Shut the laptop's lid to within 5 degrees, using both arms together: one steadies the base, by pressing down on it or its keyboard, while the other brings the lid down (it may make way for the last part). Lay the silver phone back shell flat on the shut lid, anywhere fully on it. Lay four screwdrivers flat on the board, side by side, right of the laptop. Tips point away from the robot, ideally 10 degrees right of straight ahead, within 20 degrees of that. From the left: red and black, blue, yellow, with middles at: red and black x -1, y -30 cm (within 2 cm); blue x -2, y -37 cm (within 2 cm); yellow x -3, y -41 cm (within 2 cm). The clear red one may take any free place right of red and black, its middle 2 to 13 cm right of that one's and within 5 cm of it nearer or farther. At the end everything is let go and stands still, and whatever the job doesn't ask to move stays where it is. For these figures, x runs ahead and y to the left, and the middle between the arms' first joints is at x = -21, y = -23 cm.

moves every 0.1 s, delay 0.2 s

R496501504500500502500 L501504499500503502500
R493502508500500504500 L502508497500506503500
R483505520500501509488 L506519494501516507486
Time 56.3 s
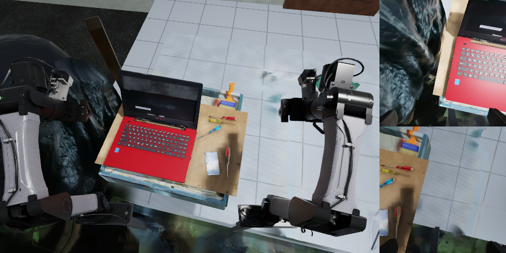C562 R584653347499588548600501501092 L402656350501590544600502494092

R472507530500501515488 L509524491503525512487
R459507544501501522479 L513530487506535516479
R452505552502502526485 L515532488509542520485
R448501558503503529479 L515536489510546522478
R445500559503504530486 L515537492511549523485
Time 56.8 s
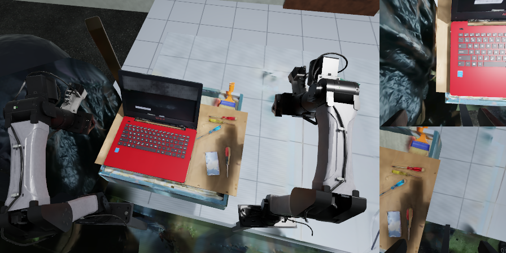C562 R576659355488590542599513500071 L405669345503592539595509471068

R444498559502504532479 L514537494511549523478
R443498558502504532486 L514537495511549524485
R443497559501503533479 L514537495512550524478
R442497558501503533486 L514537494512550524486
R441496558500502532480 L514538494512549524480
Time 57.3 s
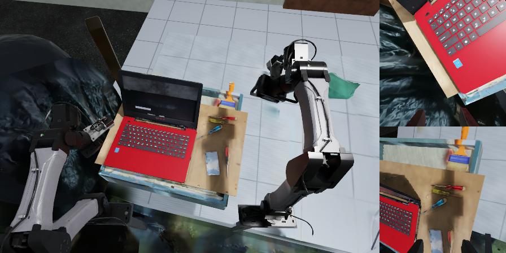C562 R557666376461583539590544495037 L414688339505591541559531425032

R441496556500501532487 L515538494512549524487
R440495552500501529487 L512543497511541520486
R440496548500500527493 L509547500510534517493
R439496541500500522490 L505546505509522511500
R438496536501499519495 L504542509508513506500
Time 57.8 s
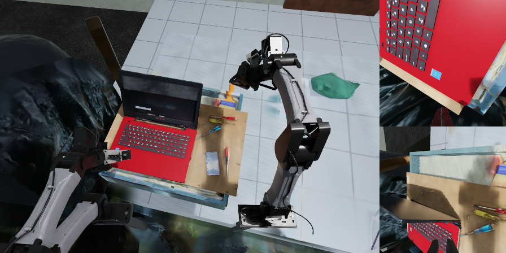C562 R539671394440570537573568489010 L421706333506590543504543410000

R439498529502500514500 L503527513509507503500
R441499524502500510500 L504516514508504501500
R449498520503500507500 L503510513507503500500
R457498520503501505500 L503510510505502500500
R472497517503502504500 L502509506504502500500
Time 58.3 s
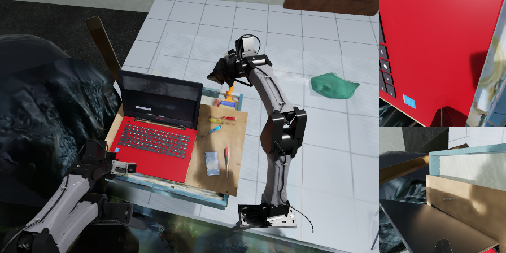C562 R517677405428560535560579487000 L423723331506589545485546412000

R482497515503502503500 L502509503
R490496512503502502500 L501509499
R493495510503502501500 L501509496
R493494509503501501500 L501509494497502501500
R493495507 L500509493496502501500
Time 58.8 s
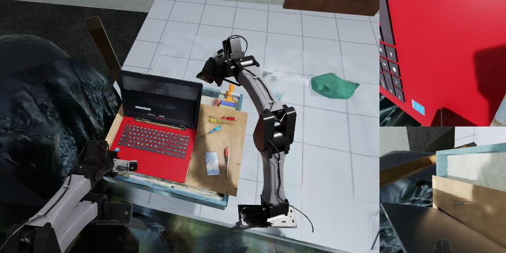C562 R506678408426558535557581487000 L423724336507585552484552416000

R493495507 L500509492496501501500
R493496506 L500509492496501501500
R494497505 L500509491496501501500
R496498503 L500509491496501501500
R499499502 L500509491495501501500
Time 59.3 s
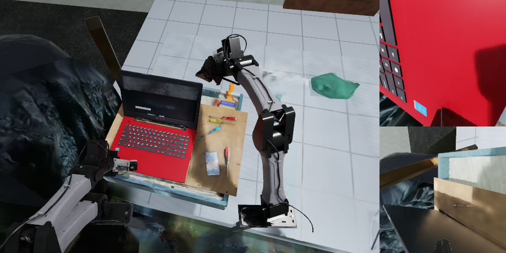C562 R505677409426557536557582488000 L423724336507585553484553417000

L500509491495501501500
L500509491495501501500
L500509490495501501500
L500509490495501501500
R500501497 L500509490495501501500
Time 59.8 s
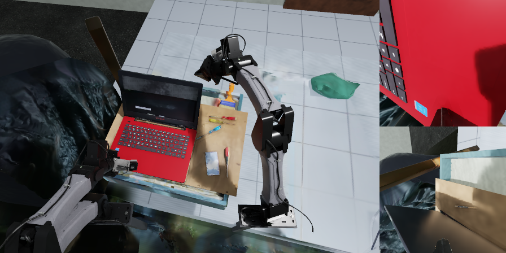C562 R504677410426556537556582489000 L423724337507585553484553417000

R498502494 L500509490495501501500
R495506486499500499500 L500509490495501501500
R492510476498500498500 L500509490495501501500
R489505467498500497500 L500509490495501501500
R488490464502500498500 L500509490495501501500
R484482456501498497500 L500509490495501501500
R477485446498495496500 L500509490495501501500
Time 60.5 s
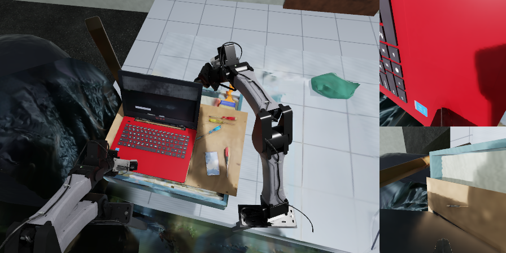C562 R504685407429560538559580484000 L423724337507585553484553417000

R471487436494493495500 L500509490495501501500
R467488428492492494500 L500509490495501501500
R464491422489491493500 L500509490495501501500
R462495418487490492500 L500509490495501501500
R464505415484490490500 L500509490495501501500
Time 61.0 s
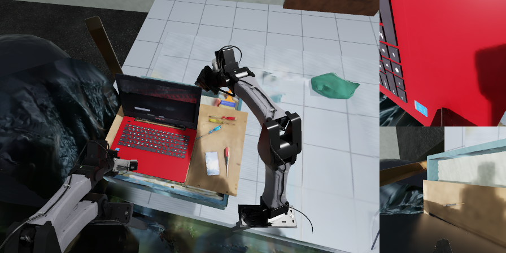C562 R504679399437563545565575486000 L423724337507585553484553417000

R467514415482490489500 L500509490495501501500
R471523413480491488500 L500509490495501501500
R475528413479493486500 L500509490495501501500
R483535414479495483500 L500509490495501501500
R493542417478498480500 L500509490495501501500
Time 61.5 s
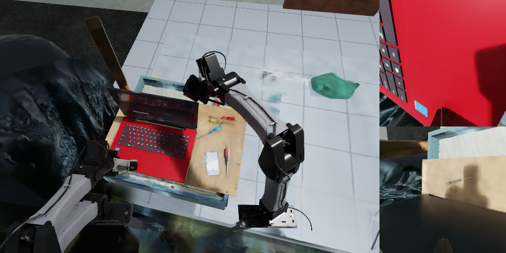C562 R492674381441570540573568489000 L423724337507585553484553417000

R499545419478499478500 L500509490495501501500
R502544421480500477500 L500509490495501501500
R505541427482500478500 L500509490495501501500
R507537433484501480500 L500509490495501501500
R509538440485501481500 L499501486495501501500
